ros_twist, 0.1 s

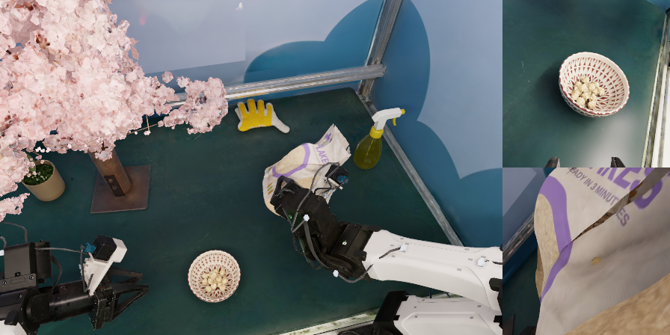R 307 -178 155, 92 -7 -39, -32 -70 -64, 67. L 173 164 138, 21 -85 -49, -86 -40 32, 34. Camera -98 11 807, 59 -14 -80, -22 -98 1

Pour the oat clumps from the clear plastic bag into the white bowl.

right_twist: {linear: {x: -0.020, y: 0.008, z: -0.004}, angular: {x: 0.19, y: 0.07, z: -0.05}}
right_gripper: {position: 0.025}
left_twist: {linear: {x: 0.000, y: 0.000, z: 0.000}, angular: {x: 0.00, y: 0.00, z: 0.00}}
left_gripper: {position: 0.034}
